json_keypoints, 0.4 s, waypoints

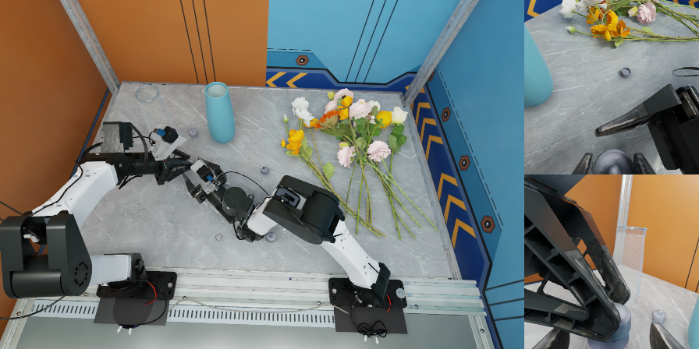R 296 182 127, 68 71 16, 70 -70 11, 59. L 298 190 153, 39 -79 -47, -87 -48 7, 29. Camera -139 -12 837, 51 0 -86, 3 -100 2
{"right": {"points": [213.6, 96.6, 108.1, 267.7, 209.8, 122.6, 323.5, 154.3, 131.6]}, "left": {"points": [250.4, 285.0, 210.0, 276.0, 178.7, 154.9, 319.0, 202.3, 151.3]}}

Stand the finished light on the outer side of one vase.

{"right": {"points": [213.5, 96.3, 107.6, 267.6, 209.8, 120.5, 323.6, 154.2, 129.9]}, "left": {"points": [250.5, 302.3, 227.0, 292.0, 203.3, 170.5, 321.5, 223.6, 167.9]}}
